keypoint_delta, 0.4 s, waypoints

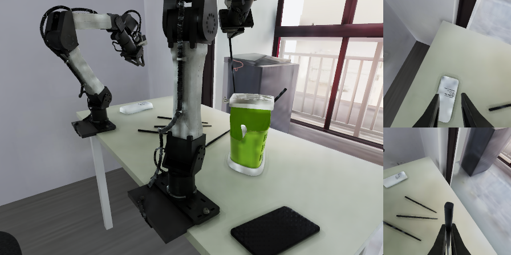R 133 -3 883, -6 56 83, 99 -6 12, 7. L -255 132 1222, 32 76 56, 87 -1 -49, 30. Camera 362, 0 36 93, 100 0 0

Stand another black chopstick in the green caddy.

R533462432522442533512447525 L499493497507491511498490514
